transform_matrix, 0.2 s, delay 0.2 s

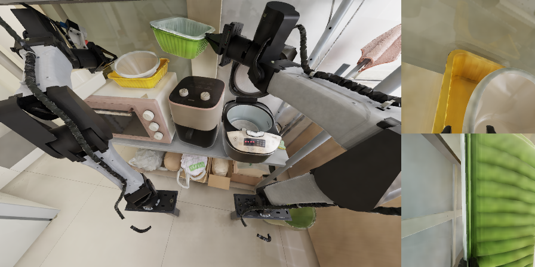R 384 2 483, 55 81 19, 5 20 -98, 4. L 452 411 407, 93 -24 -27, -9 -88 46, 28. Camera -81 1 557, 64 5 -76, 5 -100 -3
right matrix: 0.831 0.046 0.555 0.384 -0.552 0.200 0.810 0.002 -0.074 -0.979 0.192 0.483; gripper: 0.004
left matrix: 0.351 -0.092 0.932 0.452 0.408 -0.881 -0.240 0.411 0.843 0.464 -0.272 0.407; gripper: 0.028

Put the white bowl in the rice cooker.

right matrix: 0.831 0.045 0.555 0.384 -0.551 0.201 0.810 0.002 -0.075 -0.979 0.192 0.483; gripper: 0.000
left matrix: 0.447 -0.073 0.892 0.461 0.382 -0.886 -0.264 0.404 0.809 0.459 -0.368 0.393
